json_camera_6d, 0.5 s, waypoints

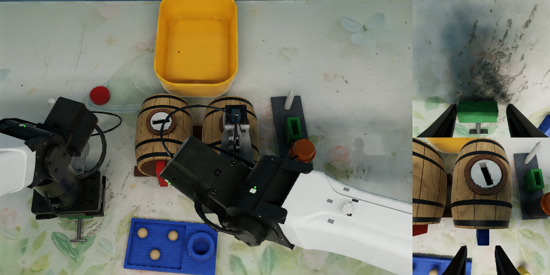R 40 60 667, 0 -12 99, 100 -2 0, 33. L -215 122 741, 1 44 90, 100 -5 1, 60. Camera 730, 0 -46 -89
{"right": {"position": [0.040, 0.060, 0.667], "rotation": [-0.017, -0.992, -0.124, 1.000, -0.018, 0.002], "gripper": 0.033}, "left": {"position": [-0.215, 0.122, 0.741], "rotation": [-0.049, -0.895, 0.443, 0.999, -0.048, 0.012], "gripper": 0.060}}

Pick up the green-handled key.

{"right": {"position": [0.040, 0.060, 0.667], "rotation": [-0.018, -0.992, -0.123, 1.000, -0.018, 0.001], "gripper": 0.034}, "left": {"position": [-0.218, 0.127, 0.745], "rotation": [-0.040, -0.897, 0.441, 0.999, -0.037, 0.015], "gripper": 0.059}}
